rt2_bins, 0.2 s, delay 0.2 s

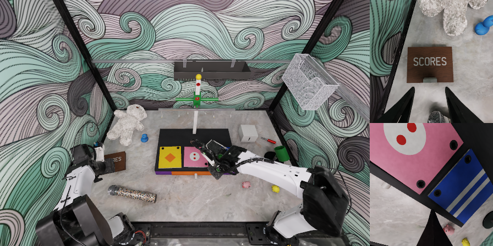R 256 -96 82, 31 0 -95, 63 -75 21, 0. L 268 444 86, 49 11 -86, 22 -97 0, 57. Camera -55 59 792, 65 0 -76, 0 -100 0

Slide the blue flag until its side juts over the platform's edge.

0 137 131 128 128 128 128 255 128 128 128 128 128 128 104
